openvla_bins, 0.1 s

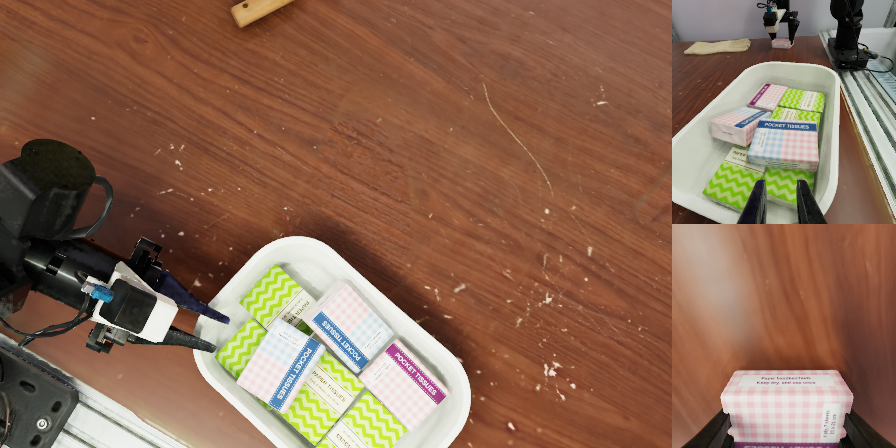R 378 318 703, -9 14 99, 70 -70 16, 61. L -115 96 690, 87 45 22, -43 89 -13, 20. Camera 774, 0 -21 -98

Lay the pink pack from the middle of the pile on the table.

128 128 128 128 128 128 140 128 128 128 128 128 128 53
